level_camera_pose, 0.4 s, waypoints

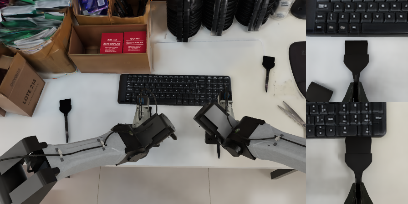R 150 834 262, 1 90 44, 100 2 -6, 8. L -78 848 273, 1 83 55, 100 2 -4, 8. Camera 864, -5 92 39, 100 6 0
R537709316501590544600502494008 L481712318501583555600502496008

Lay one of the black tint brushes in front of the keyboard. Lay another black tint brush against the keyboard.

R537708316500590544600503494000 L482712319501583556600502495000
